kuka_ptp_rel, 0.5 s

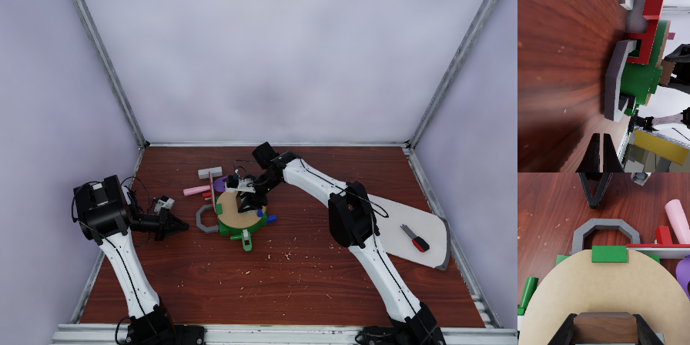R joints 36 147 132 -52 -40 -57, 394 130 74, -15 70 -70, 98 21 0, 46. L joints 28 133 78 -68 60 33, 336 315 23, 15 -89 -44, 14 -42 90, 5. Camera -155 47 862, 66 2 -75, 1 -100 -2

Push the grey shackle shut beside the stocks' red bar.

R: PTP_REL {A1 1.72, A2 -4.25, A3 -8.14, A4 6.79, A5 1.49, A6 4.52}
R: GRIP(0.0)
L: PTP_REL {A1 1.12, A2 -7.17, A3 -0.57, A4 -8.32, A5 -0.58, A6 1.96}
L: GRIP(4.2)
